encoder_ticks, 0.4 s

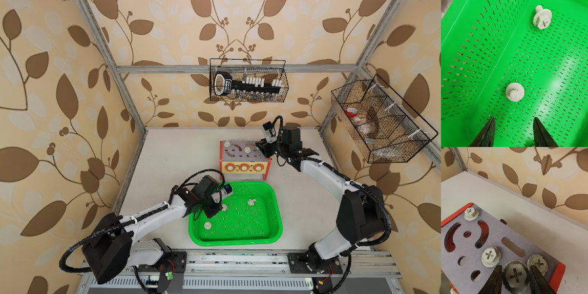R joints 17 94 71 -9 -17 -9, 452 -115 214, 69 52 -50, 60 -80 -2, 31. L joints -44 73 42 -29 8 15, 205 81 81, 26 -42 -87, -86 -50 -1, 43. Camera -112 57 875, 63 2 -77, 1 -100 -1
2242,3116,2859,1946,1855,1940,31,1553,2883,2526,1716,2136,2214,43

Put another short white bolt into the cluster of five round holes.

2252,3111,2831,2002,1843,1927,0,1552,2883,2526,1717,2136,2214,43
